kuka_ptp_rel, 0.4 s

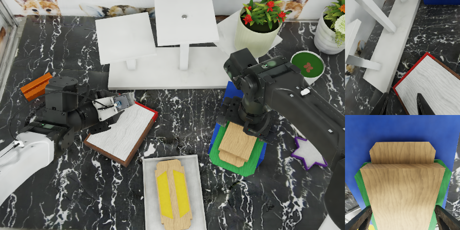R joints 25 104 86 -71 0 50, 304 -159 103, -1 -1 -100, -41 -91 1, 90. L joints -12 86 43 3 24 58, 372 163 109, 61 -53 -59, -79 -34 -51, 39. Camera -17 6 836, 44 1 -90, 2 -100 -1

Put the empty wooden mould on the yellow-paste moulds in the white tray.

R: PTP_REL {A1 -0.03, A2 -0.03, A3 0.19, A4 -0.03, A5 0.00, A6 -0.03}
R: GRIP(59.7)
L: GRIP(39.7)
